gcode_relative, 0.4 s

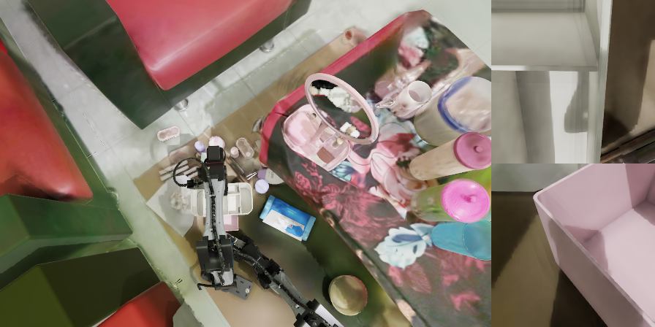R 149 296 48, 13 84 -53, 99 -17 -3, 0. L 316 406 125, -4 -2 -100, 88 47 -4, 30. Camera 214 249 1222, 20 9 -97, 42 -91 0

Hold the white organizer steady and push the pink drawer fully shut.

T1 G91 G1 X-1.0 Y0.0 Z-0.1 A0.0 B0.3 C-0.1 S0.2
T2 G91 G1 X0.0 Y0.4 Z-0.3 A0.0 B-0.3 C0.1 S0.0
